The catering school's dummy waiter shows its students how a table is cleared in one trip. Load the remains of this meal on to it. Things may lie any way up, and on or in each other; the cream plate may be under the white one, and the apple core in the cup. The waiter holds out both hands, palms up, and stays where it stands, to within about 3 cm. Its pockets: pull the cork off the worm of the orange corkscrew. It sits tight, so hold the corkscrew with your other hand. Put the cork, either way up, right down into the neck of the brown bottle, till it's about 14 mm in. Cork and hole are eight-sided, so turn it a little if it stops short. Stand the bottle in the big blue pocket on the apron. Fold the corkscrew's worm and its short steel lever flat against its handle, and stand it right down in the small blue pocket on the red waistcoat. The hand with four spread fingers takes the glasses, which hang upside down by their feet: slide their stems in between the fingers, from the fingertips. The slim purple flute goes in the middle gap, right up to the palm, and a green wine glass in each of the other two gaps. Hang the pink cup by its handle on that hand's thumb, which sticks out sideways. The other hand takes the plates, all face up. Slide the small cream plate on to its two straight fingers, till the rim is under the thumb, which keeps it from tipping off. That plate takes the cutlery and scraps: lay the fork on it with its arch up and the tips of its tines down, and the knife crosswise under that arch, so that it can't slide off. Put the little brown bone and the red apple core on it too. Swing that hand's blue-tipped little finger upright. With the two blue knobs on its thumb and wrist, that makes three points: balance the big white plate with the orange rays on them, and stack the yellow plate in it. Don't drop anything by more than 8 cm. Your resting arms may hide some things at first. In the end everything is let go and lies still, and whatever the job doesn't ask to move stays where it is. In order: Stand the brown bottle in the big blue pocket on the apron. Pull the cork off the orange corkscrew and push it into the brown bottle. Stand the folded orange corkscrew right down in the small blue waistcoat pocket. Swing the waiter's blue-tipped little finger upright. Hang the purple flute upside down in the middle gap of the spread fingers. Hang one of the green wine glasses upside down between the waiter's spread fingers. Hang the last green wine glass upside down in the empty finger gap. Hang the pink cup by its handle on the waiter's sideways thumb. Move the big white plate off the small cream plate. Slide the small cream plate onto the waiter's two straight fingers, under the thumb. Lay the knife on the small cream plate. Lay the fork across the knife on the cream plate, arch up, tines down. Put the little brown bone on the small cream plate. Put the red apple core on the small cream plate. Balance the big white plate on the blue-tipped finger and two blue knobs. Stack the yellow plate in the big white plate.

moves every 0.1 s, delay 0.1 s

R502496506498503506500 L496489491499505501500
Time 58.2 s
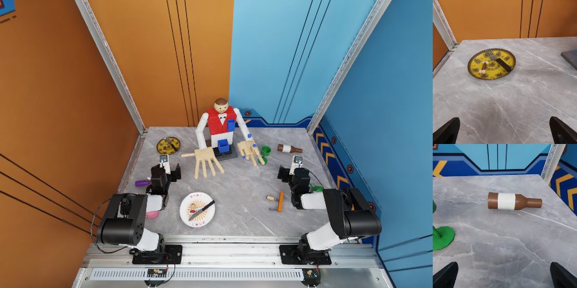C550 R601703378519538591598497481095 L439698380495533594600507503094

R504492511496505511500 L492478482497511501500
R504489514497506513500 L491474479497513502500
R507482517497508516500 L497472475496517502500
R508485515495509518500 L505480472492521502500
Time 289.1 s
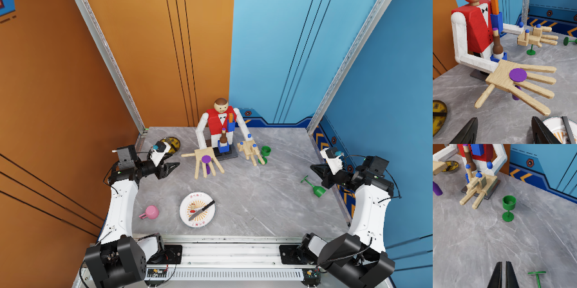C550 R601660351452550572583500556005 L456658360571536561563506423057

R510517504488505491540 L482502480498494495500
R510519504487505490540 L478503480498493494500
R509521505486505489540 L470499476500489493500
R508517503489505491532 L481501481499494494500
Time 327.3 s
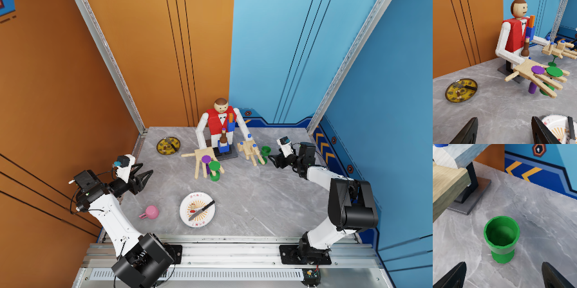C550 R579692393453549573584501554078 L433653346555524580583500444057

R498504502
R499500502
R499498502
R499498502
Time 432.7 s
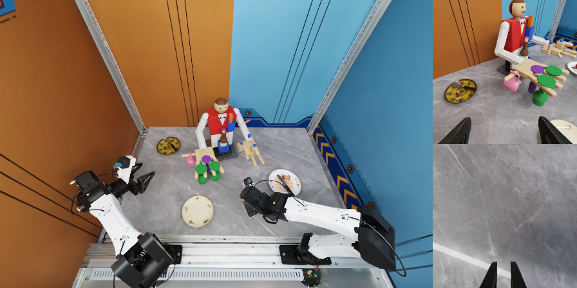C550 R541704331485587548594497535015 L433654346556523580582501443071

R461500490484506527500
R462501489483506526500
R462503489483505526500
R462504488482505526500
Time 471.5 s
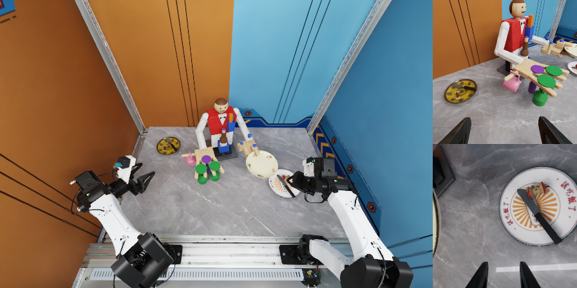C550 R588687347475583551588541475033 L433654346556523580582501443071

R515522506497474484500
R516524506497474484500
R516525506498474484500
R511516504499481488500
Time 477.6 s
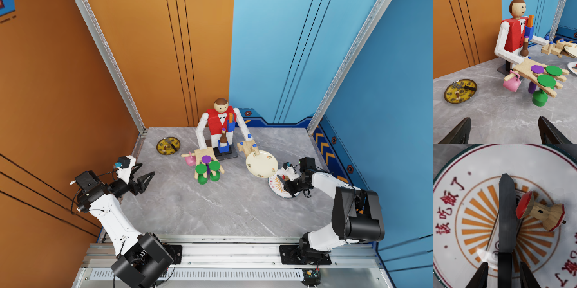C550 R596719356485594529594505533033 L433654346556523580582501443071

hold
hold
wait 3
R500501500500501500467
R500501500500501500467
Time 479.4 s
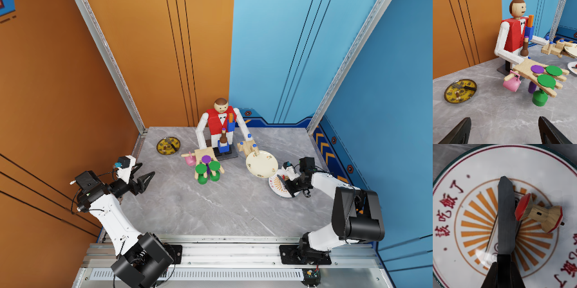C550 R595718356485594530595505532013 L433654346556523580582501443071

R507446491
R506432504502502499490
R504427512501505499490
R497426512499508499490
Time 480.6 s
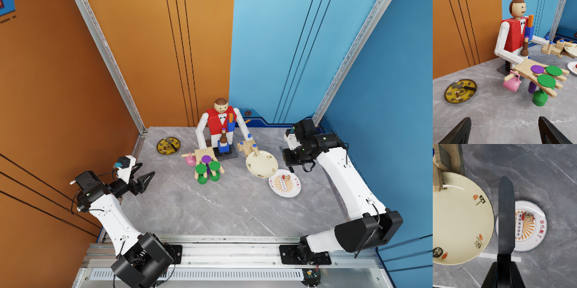C550 R579663360496592539600501509013 L433654346556523580582501443071

R486484498504519499490
R484490504506519501490
R483496507507519502490
R479498510508518502490
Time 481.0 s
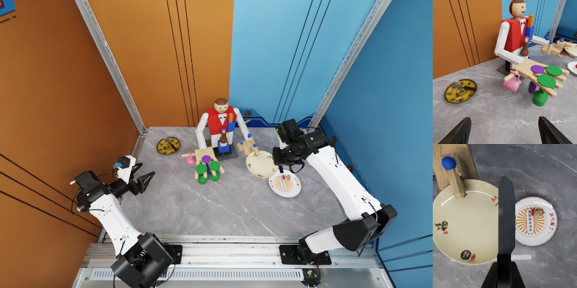C550 R570661359502592540600501493013 L433654346556523580582501443071

R480498511508515502490
R492502511508512501490
R501505510507510500490
R504507508505507500490
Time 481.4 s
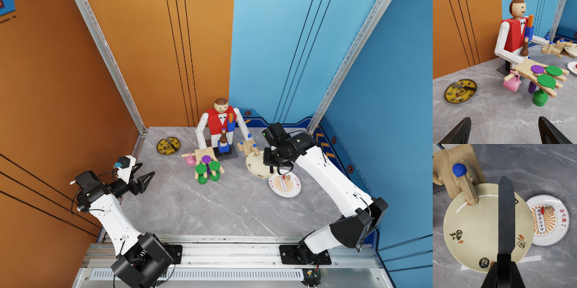C550 R563664360505590542598503482013 L433654346556523580582501443071

R504504506505504500490
R503499507506503500490
R503498506506502500490
R503496505506502500490
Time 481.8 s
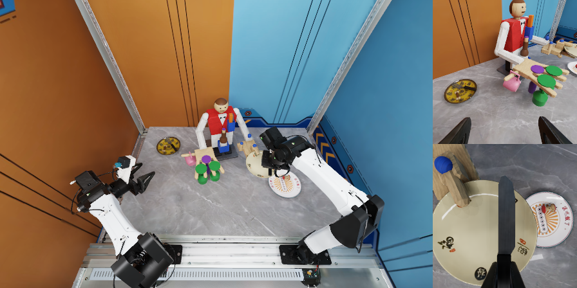C550 R563669360507591541598502479013 L433654346556523580582501443071

R503496504506502500490
R503495504506502500490
R503491504506502500490
R503488504506501500490
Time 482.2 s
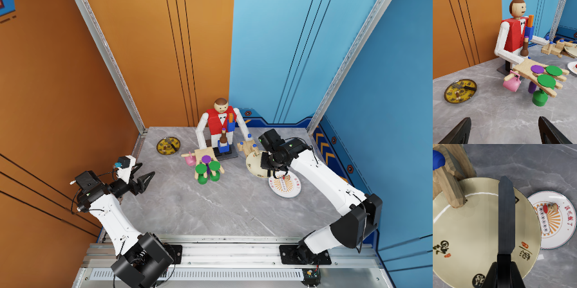C550 R563673361507591541598502478013 L433654346556523580582501443071

R504486504506501500490
R504487503505501500490
R504487502505501500490
R504487502505501500490
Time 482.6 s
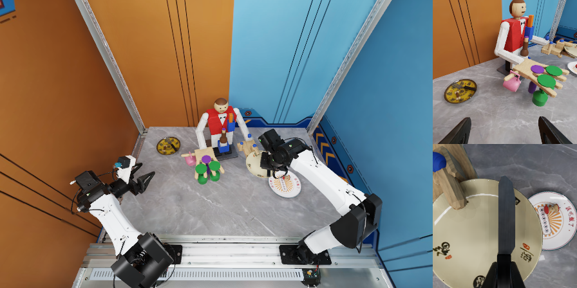C550 R563673361507590542597503478013 L433654346556523580582501443071

R504487502505501500490
R505487502505501500490
R504487502505501500490
R504488502505501500490
R504491502504501499490
R503492502503501499490
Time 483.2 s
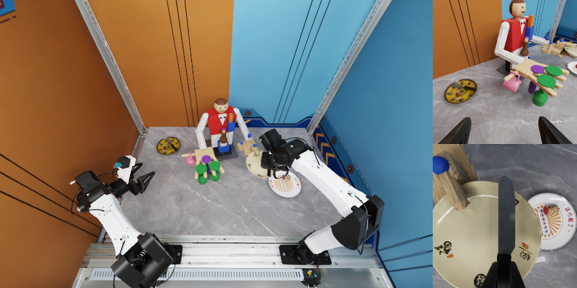C550 R563671361507590543597503478013 L433654346556523580582501443071

R503492502503501499490
R503492502503501500490
R503492502503501500490
R503492502503501500490
R503492502503501500490
R503492502503501499490
R503493502
R502494502
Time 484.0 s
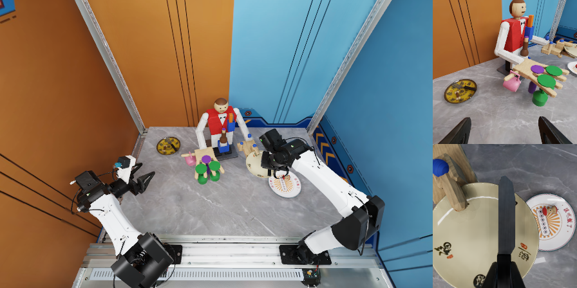C550 R563671361508589544597503477013 L433654346556523580582501443071

R501494501
R501494501
R501495501
R500494501
R500495501
R500498501
R499501502502499501490
hold
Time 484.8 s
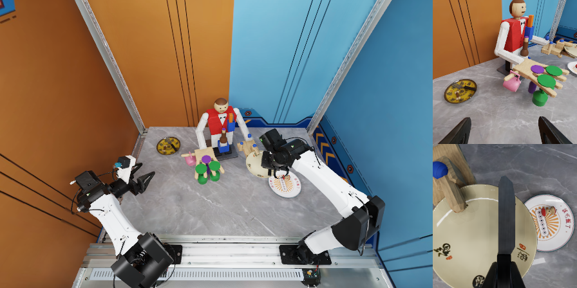C550 R564671361508589545597503477013 L433654346556523580582501443071

R499504501
R499505501502499500490
R499505501
R498505501
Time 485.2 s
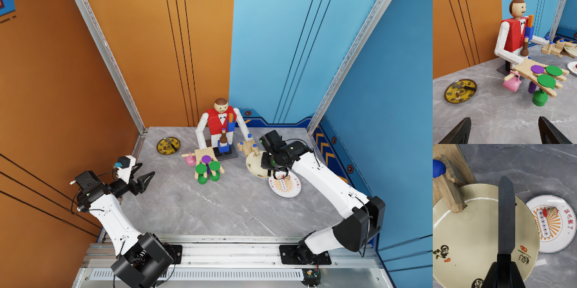C550 R564673361508589545597504477014 L433654346556523580582501443071

R497504502
R498504502503499500490
R499504501
R499504502
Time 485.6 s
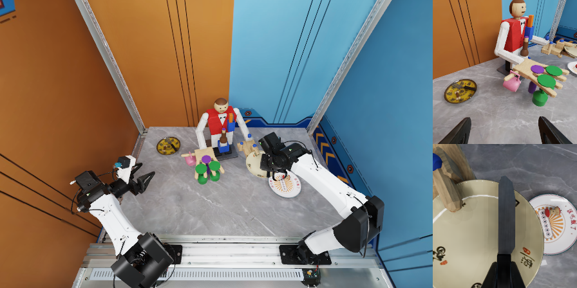C550 R563675361507589546597504477014 L433654346556523580582501443071

R499502502
R499504502
R500506501
R500504501
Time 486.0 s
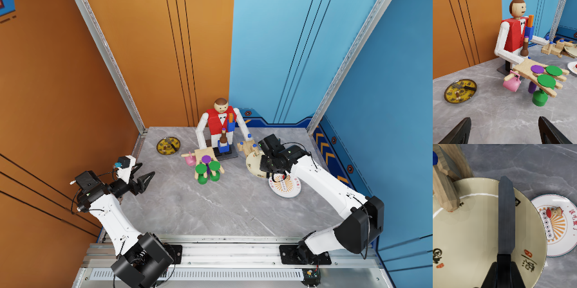C550 R563677362507588547597504477014 L433654346556523580582501443071

hold
hold
hold
hold
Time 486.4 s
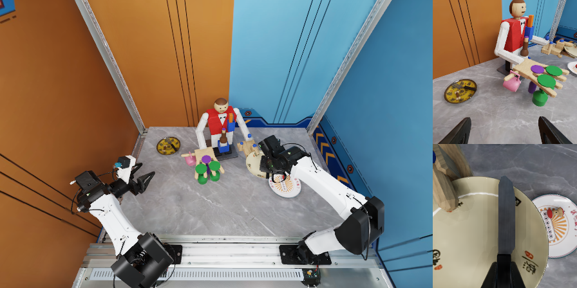C550 R563677362507588547597505477013 L433654346556523580582501443071

R500501501500499499514
R500501500500499499508
R500501500500500500506
hold
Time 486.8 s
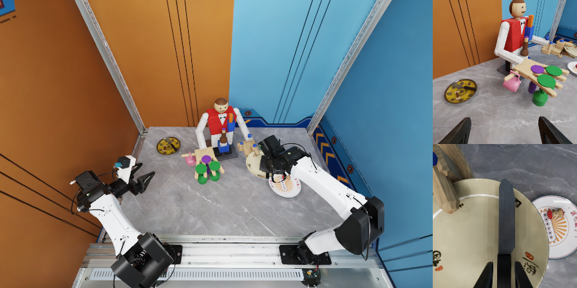C550 R563677362507587548597505477022 L433654346556523580582501443071

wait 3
R500492494
R499483489
R498468482
R497454477
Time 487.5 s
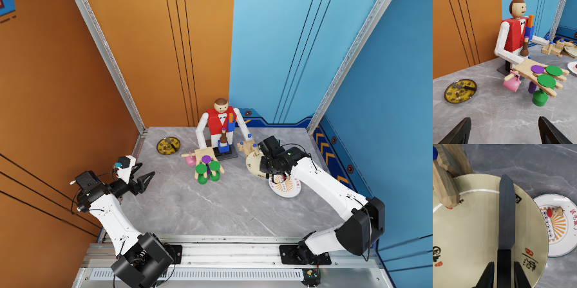C550 R562676360507588547598504478021 L433654346556523580582501443071

R500461483
R504478487
R507495492497502498500
R505501495497502498500
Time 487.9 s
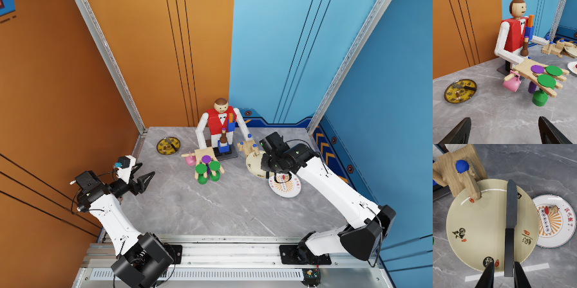C550 R561666356505586550598506479021 L433654346556523580582501443071

R503499498
R502499500
R501499500
hold
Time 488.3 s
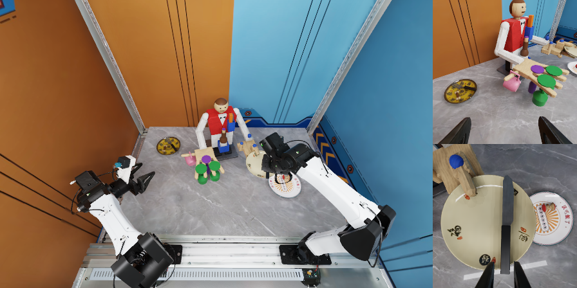C550 R562666355506587549598505478021 L433654346556523580582501443071

hold
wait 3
R500498501
R500499502
R500500501
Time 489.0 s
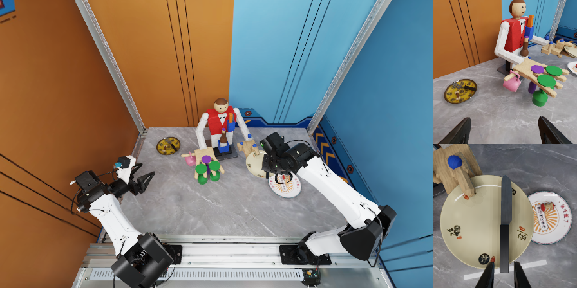C550 R562665355507587549597505478021 L433654346556523580582501443071

hold
hold
hold
hold
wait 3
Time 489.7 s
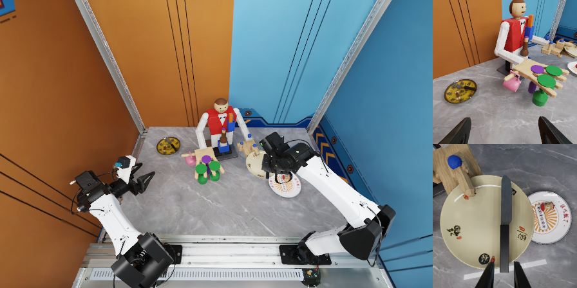C550 R562665355507587548597505478021 L433654346556523580582501443071

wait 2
R513498501502493502500 L501502511492499500500
R527495501505486504500 L501503522484498501500
R535492498508480507500 L499503533478496501500
R532487494511475508500 L494503539476492502500
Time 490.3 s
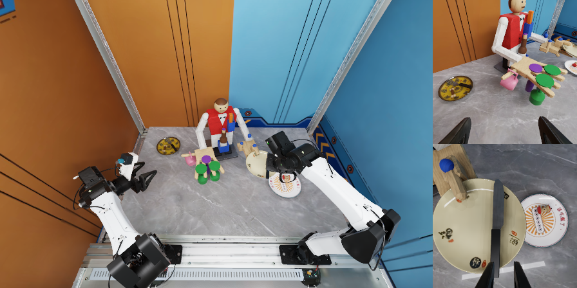C550 R568666356505587549598506480021 L435654349557529576581495441071

R520485495514472509500 L491507542476487502463
R512488497515470509500 L491510542475484502463
R508490498516471509500 L490512543476481502481
R506488498518471509500 L489512545478479502500
